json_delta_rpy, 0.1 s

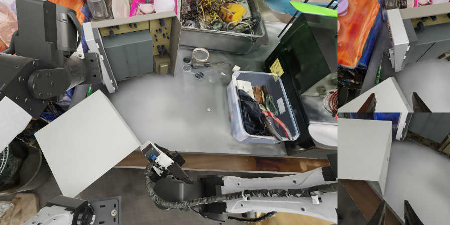R 157 14 69, 79 44 -43, 56 -80 21, 28. L 348 169 243, 72 6 -69, 5 -100 -3, 53. Camera 32 13 585, 43 -11 -89, -12 -99 6

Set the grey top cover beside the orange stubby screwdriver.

{"right": {"position": {"x": -2.4, "y": 3.1, "z": -3.7}, "rotation": {"roll": 0.5, "pitch": -0.1, "yaw": -0.4}, "grip": 0.31}, "left": {"position": {"x": -2.9, "y": 1.0, "z": -0.5}, "rotation": {"roll": -0.3, "pitch": 1.8, "yaw": -0.5}, "grip": 0.58}}
